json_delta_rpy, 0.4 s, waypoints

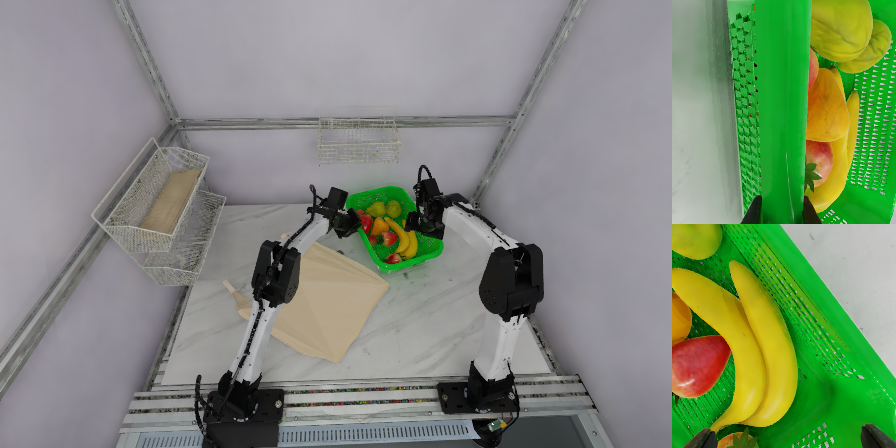R 471 -239 145, 43 -13 -90, -32 -95 -2, 76. L 533 -32 96, 37 -60 -71, 20 -69 69, 18. Camera -123 75 860, 66 -2 -75, -3 -100 0

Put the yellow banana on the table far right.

{"right": {"position": {"x": 7.7, "y": 19.9, "z": -35.7}, "rotation": {"roll": 0.3, "pitch": 6.7, "yaw": -2.0}, "grip": 0.83}, "left": {"position": {"x": 0.3, "y": -0.1, "z": 0.0}, "rotation": {"roll": 0.0, "pitch": -0.1, "yaw": 0.0}, "grip": 0.15}}
